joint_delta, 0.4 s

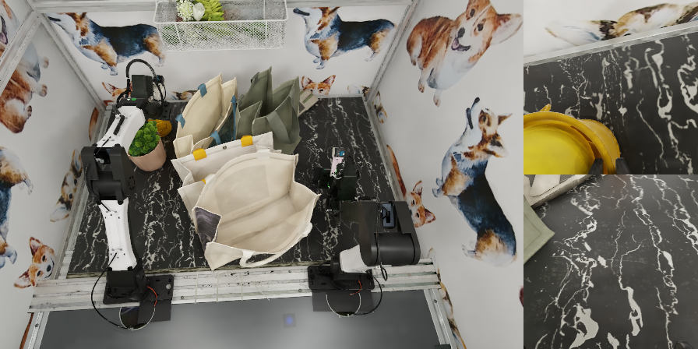R joints 1 84 19 36 0 3, 363 -323 62, 87 -4 -48, -7 -100 -4, 91. L joints -4 134 119 -33 1 9, 616 275 111, 65 -4 -76, -18 -98 -10, 9. Camera -132 -48 921, 49 -3 -87, -6 -100 1

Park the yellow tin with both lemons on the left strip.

L502500583414504500491
